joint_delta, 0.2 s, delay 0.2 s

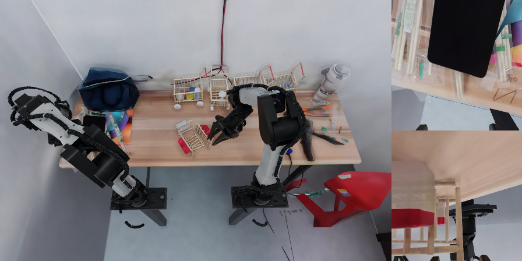R joints 13 107 64 -71 -47 62, 207 -56 73, -43 66 -62, -85 -52 3, 30. L joints 54 84 73 -70 7 38, 183 444 149, 18 4 -98, 26 -97 1, 47. Camera -193 18 894, 48 -1 -88, -1 -100 0

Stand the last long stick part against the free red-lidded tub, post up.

R485436495495502499501 L500500500500500500501
